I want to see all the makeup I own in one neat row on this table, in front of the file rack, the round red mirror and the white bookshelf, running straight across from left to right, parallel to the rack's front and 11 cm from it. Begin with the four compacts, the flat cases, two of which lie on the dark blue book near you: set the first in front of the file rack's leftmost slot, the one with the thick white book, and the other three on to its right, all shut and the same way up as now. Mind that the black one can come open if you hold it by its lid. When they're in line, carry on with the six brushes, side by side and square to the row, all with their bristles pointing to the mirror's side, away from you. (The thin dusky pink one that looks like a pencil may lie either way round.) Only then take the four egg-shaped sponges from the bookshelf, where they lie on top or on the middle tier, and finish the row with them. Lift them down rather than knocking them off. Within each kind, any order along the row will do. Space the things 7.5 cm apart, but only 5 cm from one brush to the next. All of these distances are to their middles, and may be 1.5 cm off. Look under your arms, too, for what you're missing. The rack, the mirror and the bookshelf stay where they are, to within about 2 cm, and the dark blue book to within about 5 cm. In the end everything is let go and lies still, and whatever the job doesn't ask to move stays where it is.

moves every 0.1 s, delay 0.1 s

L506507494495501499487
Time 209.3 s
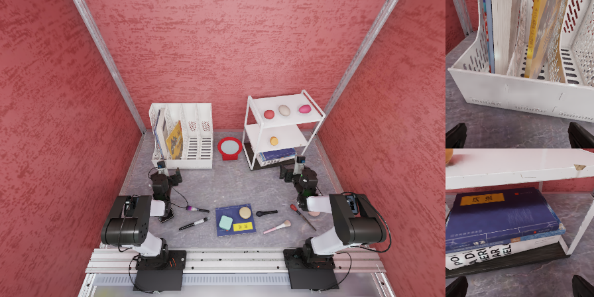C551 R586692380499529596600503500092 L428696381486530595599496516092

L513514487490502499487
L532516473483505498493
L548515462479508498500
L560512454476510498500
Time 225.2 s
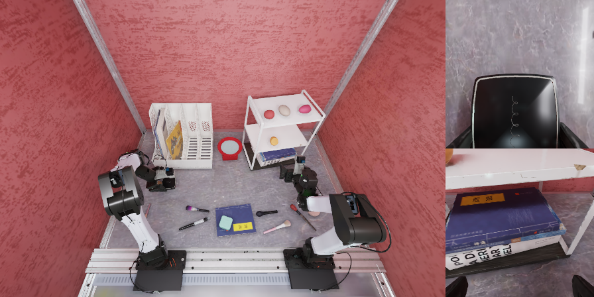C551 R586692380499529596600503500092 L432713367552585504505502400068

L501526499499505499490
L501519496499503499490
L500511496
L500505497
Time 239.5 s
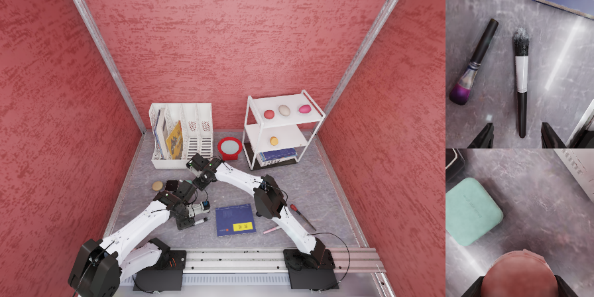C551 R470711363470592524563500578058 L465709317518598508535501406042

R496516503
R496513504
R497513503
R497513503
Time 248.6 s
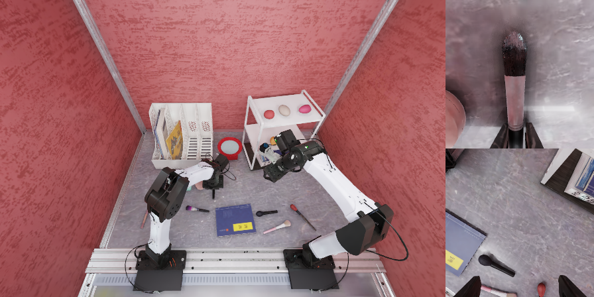C551 R551667353478593528578500562068 L487722364499598520600500501023

L495486493497500502500
L488467491498502502500
L481448489500503501500
L459450479504504500510
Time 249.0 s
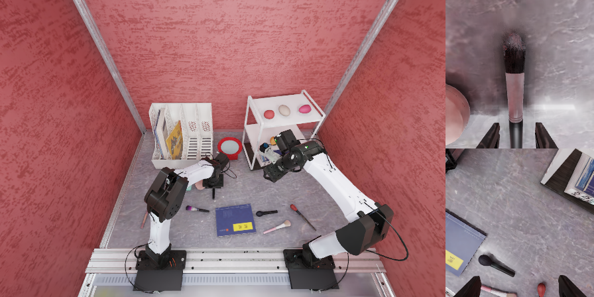C551 R551667353478593528578500562068 L486717363499598519600502499032

L438459472507505499510
L419481460505505500506
L416497456503507502500
L422502457503509501500
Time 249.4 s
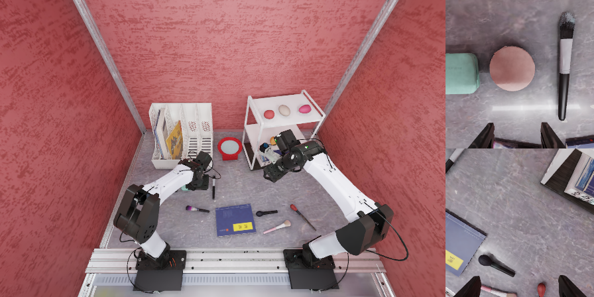C551 R551667353478593528578500562068 L466706355499597525600501498042

L427502458504512500500
L429500459506513499500
L431500459506515498500
L433501460506515499500
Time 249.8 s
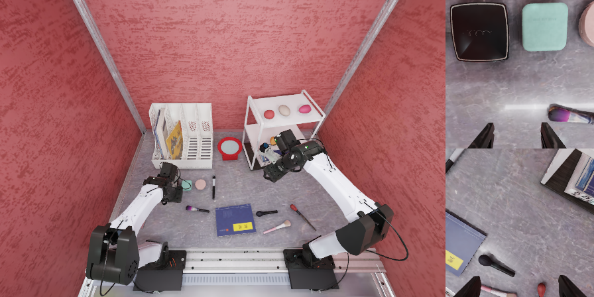C551 R551667353478593528578500562068 L438705342498596529600502498042

L436503461505516499500
L444506463504514499500
L450508467504513499500
L470512476503511497500
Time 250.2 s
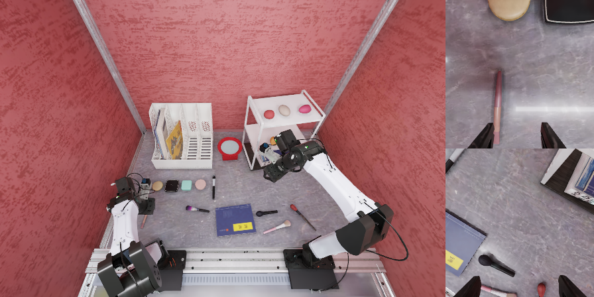C551 R551667353478593528578500562068 L409705329496594535600504500042

L485516484502508496500
L501512494503508496500
L506507500504506497500
L507503502504504497500
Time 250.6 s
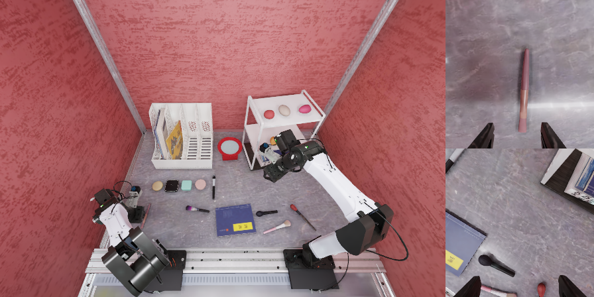C551 R551667353478593528578500562068 L403708324499594534600503496042

L508503502503503497500
L508503501503502497500
L507503501503501496500
L506503501502501497500
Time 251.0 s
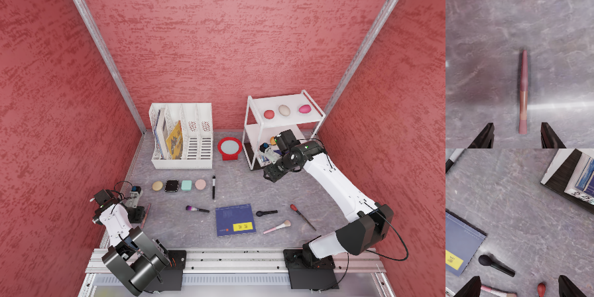C551 R551667353478593528578500562068 L404708324500594535600502493042

L504501501
L503500501
hold
hold
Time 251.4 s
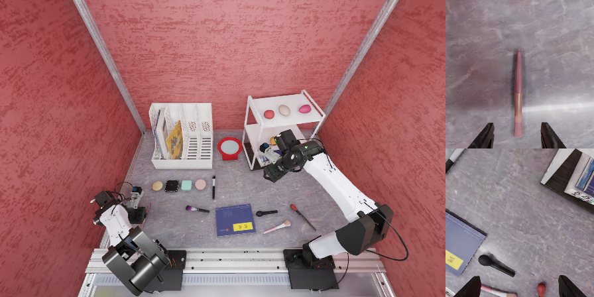C551 R551667353478593528578500562068 L405709325502593536600500493042

hold
hold
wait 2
L497513504501501502500
L495525509503502503500
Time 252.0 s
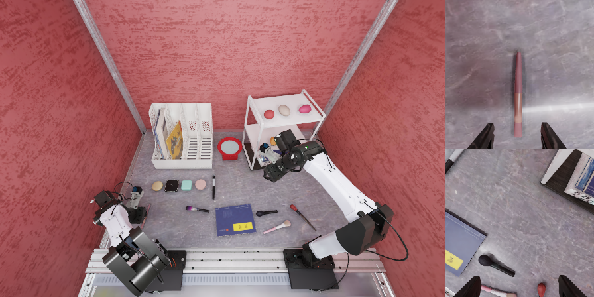C551 R551667353478593528578500562068 L405709325502593537600501493042

L496534509502502502500
L496534510
L496523509501501502500
L497515507501501501500
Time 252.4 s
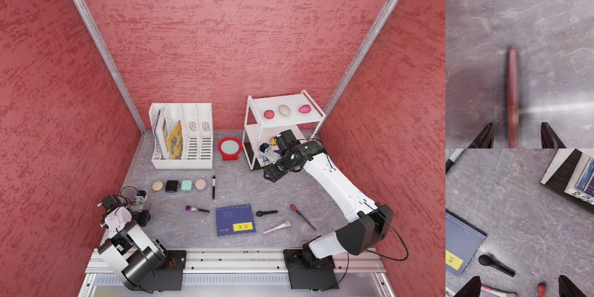C551 R551667353478593528578500562068 L407720325504593536600499490042

L496507506
L497504504
L499502502
L500502501
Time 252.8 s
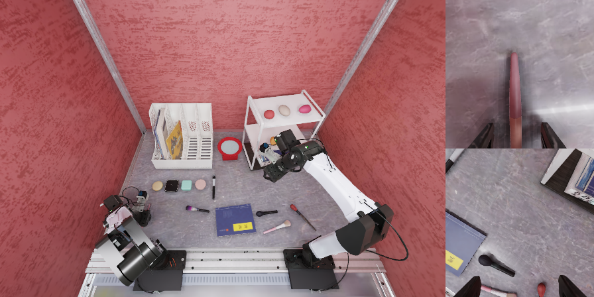C551 R551667353478593528578500562068 L406722326503593537599501490042

L500502500
L501502500
L501502500
hold
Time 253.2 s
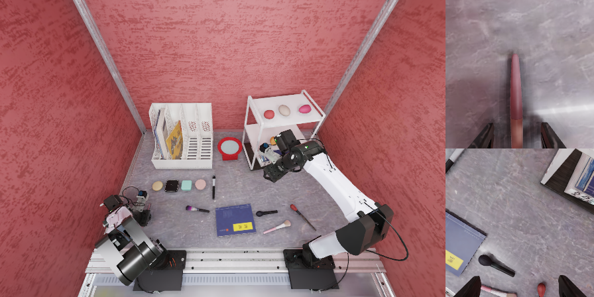C551 R551667353478593528578500562068 L406722327503593537599501490042

hold
hold
hold
L500500499499499500460
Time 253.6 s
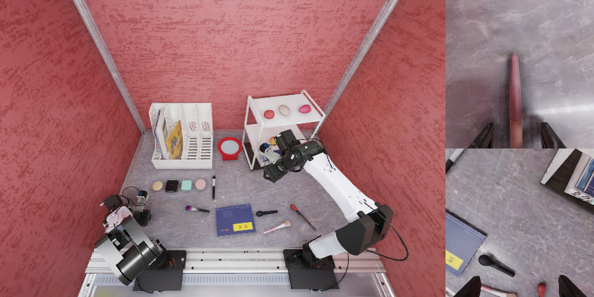C551 R551667353478593528578500562068 L406722327503593537599501490042

L500500499499500500460
L500500499499500500480
L500499499499500500492
L503493495498499498492
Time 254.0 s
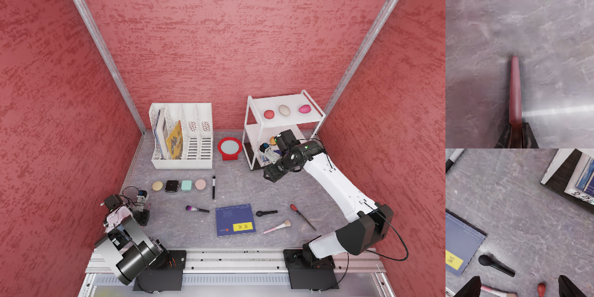C551 R551667353478593528578500562068 L406722327503593537600501490009

L506486492496498497492
L512468497496495497492
L514451505498492500492
L530454520502490502492
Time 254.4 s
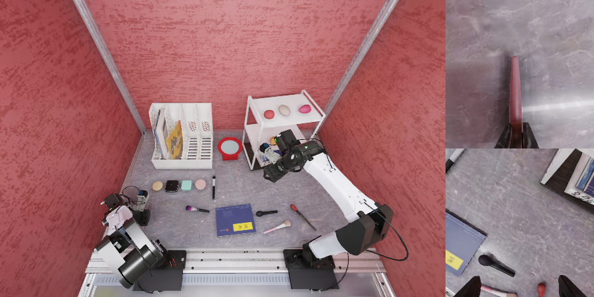C551 R551667353478593528578500562068 L409718326505594535600498491009

L546468527503487502492
L563486528501487499492
L564492529501485499492
L563494533502484500492
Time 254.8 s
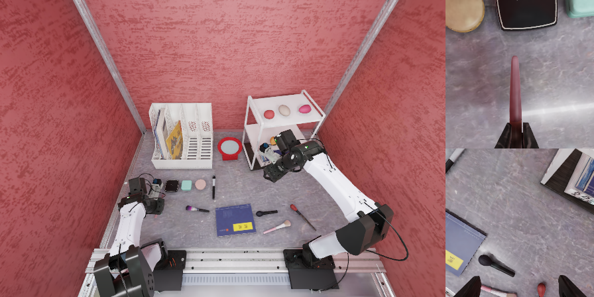C551 R551667353478593528578500562068 L428709335505593536599499488009

L563492540504483501492
L565488546507484501492
L567486549509484500492
L569486548509486500492
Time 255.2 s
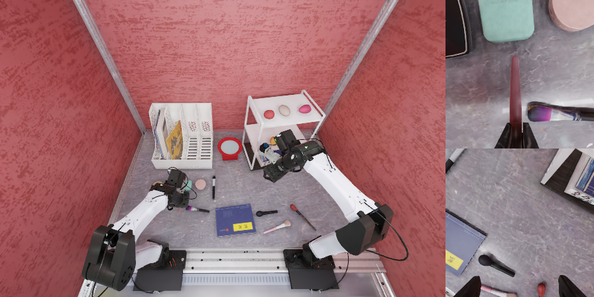C551 R551667353478593528578500562068 L453711342504595530599499490009

L570487547508487500492
L572487547507488500492
L572488545507489500492
L569495543507491499492
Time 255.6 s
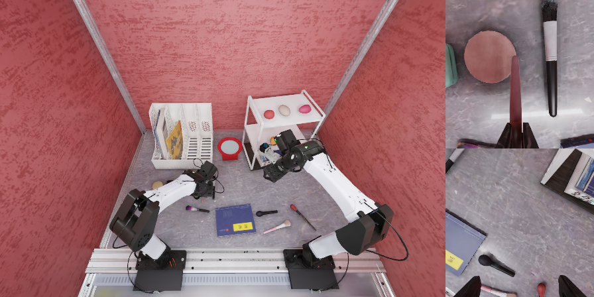C551 R551667353478593528578500562068 L482709356502595533600500495009

L565502540506493499492
L542518530505494500492
L523530522505495501492
L504528511504496502492
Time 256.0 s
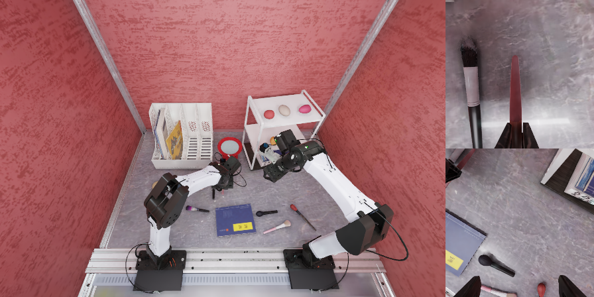C551 R551667353478593528578500562068 L500714364503594534600498497009

L498522508504497503492
L496510508504498502492
L497503510504498502492
L497500510504498502492
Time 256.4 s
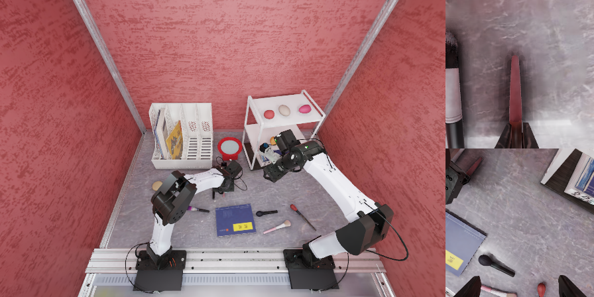C551 R551667353478593528578500562068 L501721364501594533600499499009

L497500508504499502492
L497499508504499502492
L497499508504499502492
L497499507503499502492
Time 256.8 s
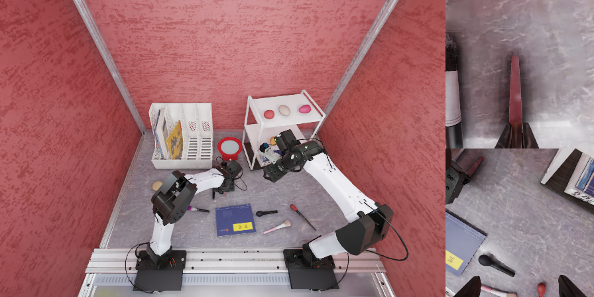C551 R551667353478593528578500562068 L501721365501594535600499499009

L497500505
L498500503
hold
hold
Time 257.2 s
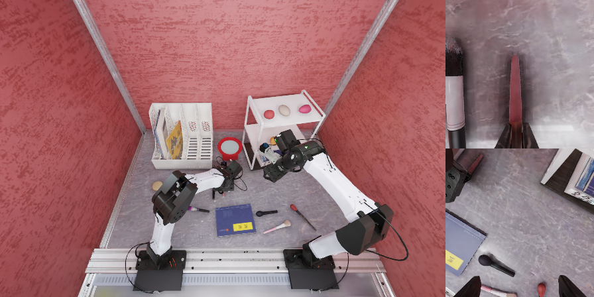C551 R551667353478593528578500562068 L500721365499593536600501500009

hold
hold
L501499500500500500524
L501499500500500500524
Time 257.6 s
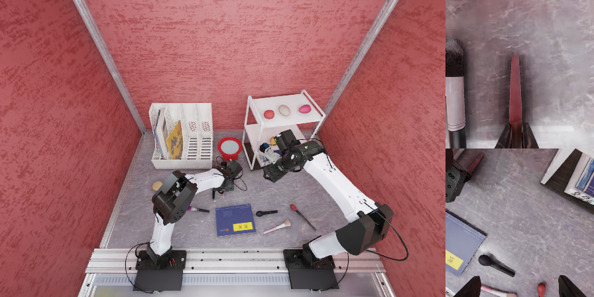C551 R551667353478593528578500562068 L500721365499593536600501500013

L498492498499500501519
L496484495498500502500
L487464494498497502500
L478444494499494501500
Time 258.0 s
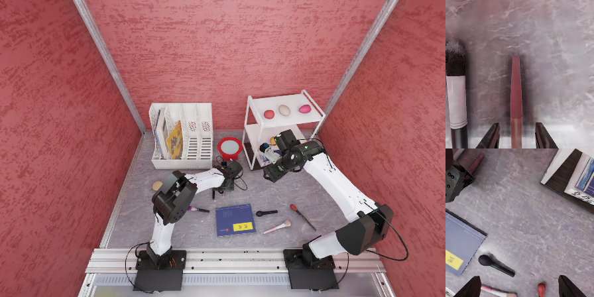C551 R551667353478593528578500562068 L499720365498594535600503500032

R492502500501499501474 L452440493501486499500
R484505500502497501474 L430444494503478498500
R464514495502493501487 L410461489501473499500
R445520490502488501500 L403478483498472501500
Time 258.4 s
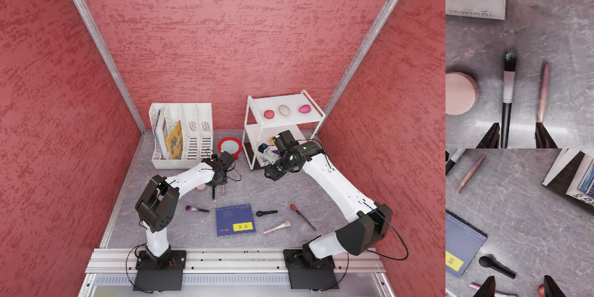C551 R547668352477593528576499565042 L482702366494592538599499517032

R429527486501484502500 L404486479496473502500
R422530485501483502500 L407485479497473501500
R419532484501483502500 L409482480498474501500
R418532483502482502500 L411481480499474500500
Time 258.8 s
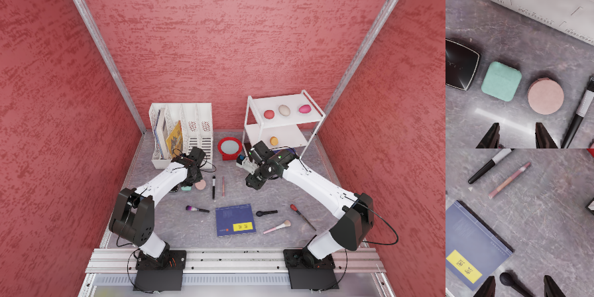C551 R523679344472594520560501580042 L450697362482593533588500547032

R419530483502482502500 L417484481499476500500
R418526485503482503500 L424488482499479500500
R415522486503482505500 L446496484498486500500
R415522485503481505500 L466503486498491499500
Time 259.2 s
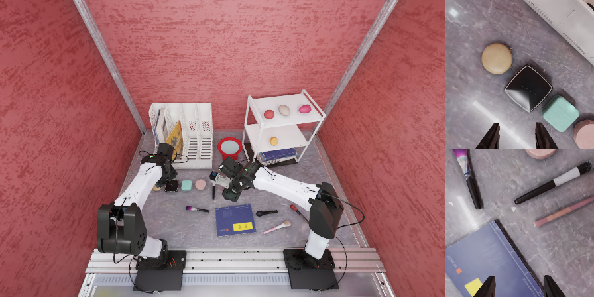C551 R501691337471595513543501590042 L425693358473592528573500569032

R421524485502482504500 L487503490499497499500
R427524485502482503500 L498503492
R448520489501487503500 L501500495
R466516492501491502500 L501499496
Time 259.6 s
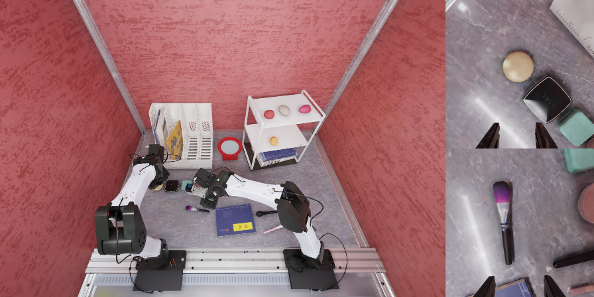C551 R477702332468594509526500597042 L419694356472593524569502573032

R484506496500495502500 L501498496
R489499499500497503500 L501498496
R492495501500498503500 L501498496
R492495500500498503500 L502499498
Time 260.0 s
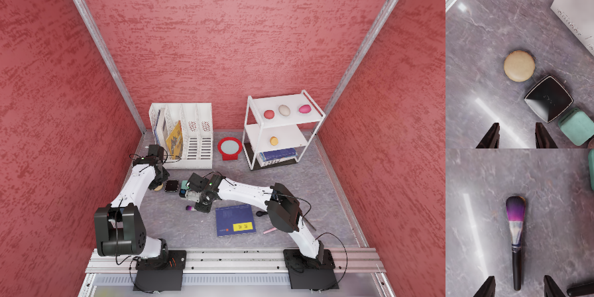C551 R473706330468594508521499598042 L418694355472593525569502573032

R493495500500498503500 L502500499
R493495500499498503500
R494496500
R496498499
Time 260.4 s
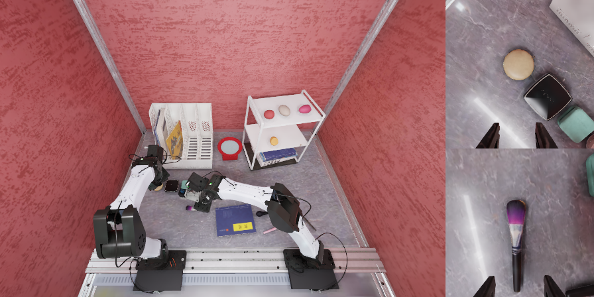C551 R471705330466594508520500598042 L419694355473593525569501572032

R499502499
R501503499
R501503500
hold
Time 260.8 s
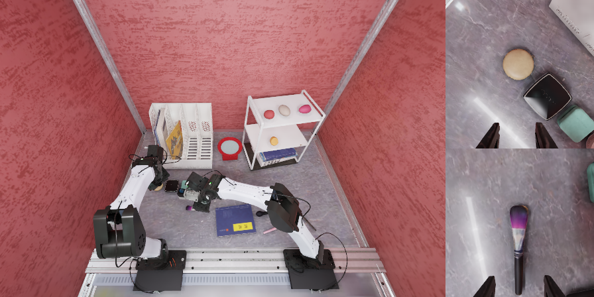C551 R470704330465593506519501598042 L419694355473593525569501572032

hold
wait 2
R499513501501501501500
R496525502502501502500
R497535501
